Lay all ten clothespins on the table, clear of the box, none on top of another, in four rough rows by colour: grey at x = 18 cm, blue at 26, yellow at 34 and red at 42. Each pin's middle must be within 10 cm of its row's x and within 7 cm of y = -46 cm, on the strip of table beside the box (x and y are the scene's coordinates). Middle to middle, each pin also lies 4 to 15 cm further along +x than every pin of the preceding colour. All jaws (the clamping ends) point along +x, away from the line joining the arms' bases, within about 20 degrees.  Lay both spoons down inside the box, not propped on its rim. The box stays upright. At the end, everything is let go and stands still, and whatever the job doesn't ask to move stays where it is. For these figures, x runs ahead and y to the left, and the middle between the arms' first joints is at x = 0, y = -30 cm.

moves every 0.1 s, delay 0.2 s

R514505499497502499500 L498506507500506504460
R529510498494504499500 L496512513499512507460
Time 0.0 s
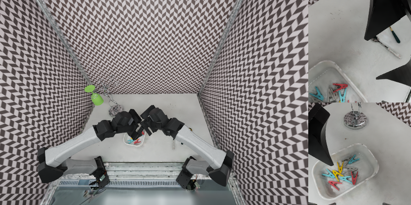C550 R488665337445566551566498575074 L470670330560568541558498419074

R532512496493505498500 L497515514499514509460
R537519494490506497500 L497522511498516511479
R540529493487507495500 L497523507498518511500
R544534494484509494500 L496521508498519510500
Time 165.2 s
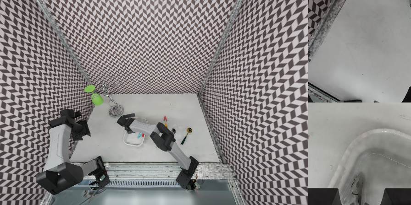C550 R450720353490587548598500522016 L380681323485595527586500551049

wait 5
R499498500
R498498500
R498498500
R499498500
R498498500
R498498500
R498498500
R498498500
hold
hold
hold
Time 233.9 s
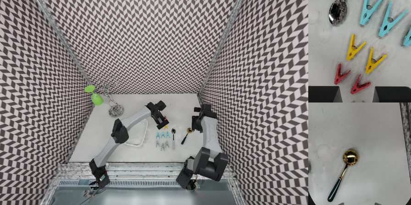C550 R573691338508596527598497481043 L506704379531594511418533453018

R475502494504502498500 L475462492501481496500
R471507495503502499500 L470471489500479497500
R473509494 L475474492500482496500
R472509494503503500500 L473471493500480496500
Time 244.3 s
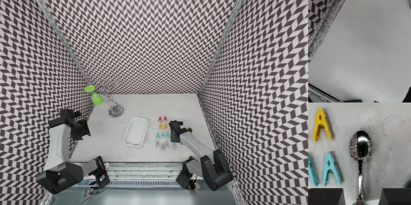C550 R534717331500592538600504491011 L380681324485595527587499550049

R499461498516500507490
R500471497512500505490
R500478497509500504490
R499487498505500502490
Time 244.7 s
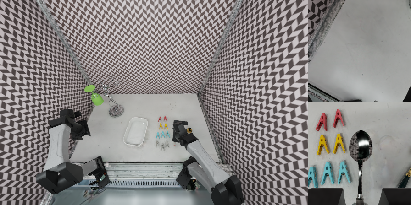C550 R534703331493582557599514493011 L380681324485595527587499550049

R499493499
R499497499
R498497498
R498498498
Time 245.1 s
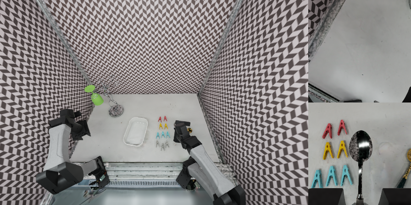C550 R534700331492578562598516493011 L380681324485595527587499550049

R498497498
R497497499
R498497500
R498496501
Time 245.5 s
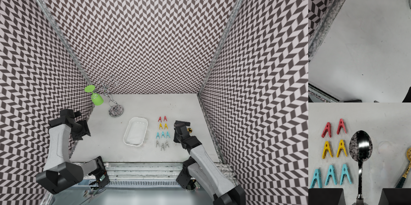C550 R535700331492579561599515493011 L380681324485595527587499550049

R498497501
R498497501
R499497502
R499497502
R499497502
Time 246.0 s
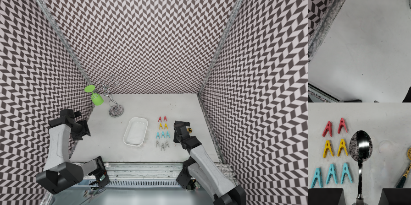C550 R534700330492579561599516493011 L380681324485595527587499550049

R499497502
R499497502
R499497502
R500498501
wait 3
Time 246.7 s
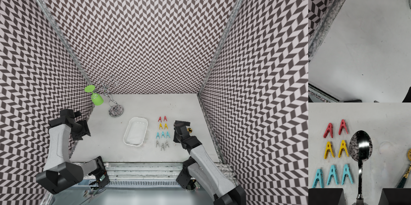C550 R534699331491578562598516493011 L380681324485595527587499550049

R487493504
R475486508499501500490
R467482511499502499490
R467486510498505499490
R466489508498506499490
R464490508498507499490
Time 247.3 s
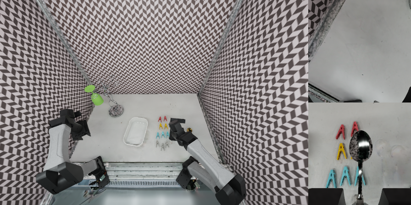C550 R525694333489579560599516497011 L380681324485595527587499550049

R475493507499506500490
R474495507499506500490
R470497506498505499490
R461497506497504499490
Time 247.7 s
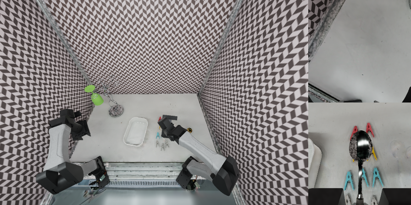C550 R513691335491581558599516494011 L380681324485595527587499550049

R472499505498504499490
R472501505498504500490
R469502505497504499490
R460504506496503499490
